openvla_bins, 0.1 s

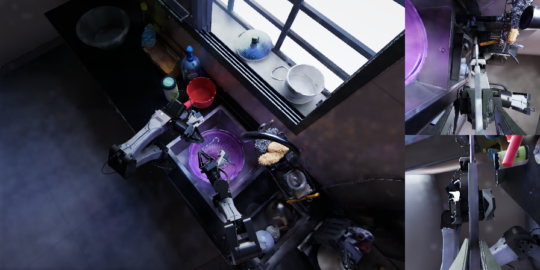R -10 83 909, -50 -86 14, -23 29 93, 14. L -10 28 926, 82 55 13, 28 -18 -94, 47. Camera 1101, 0 -34 -94

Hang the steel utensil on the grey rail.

128 128 128 128 128 128 20 131 130 129 127 129 128 132
